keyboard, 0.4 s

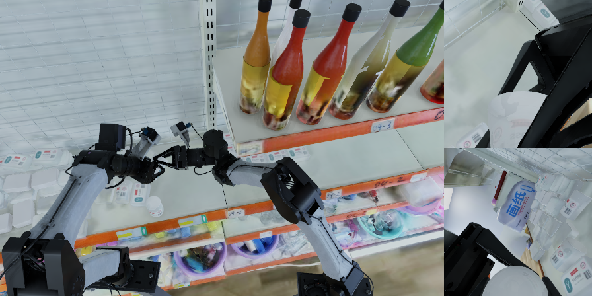R -182 721 432, -99 0 -10, -4 91 41, 49. L -191 732 410, 45 80 40, 82 -19 -55, 48. Camera 885, 2 83 55, 100 -2 0

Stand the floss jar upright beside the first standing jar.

R> d8 r7 s1 i13 l7 x44 L> d11 r3 w5 i13 l8 z20
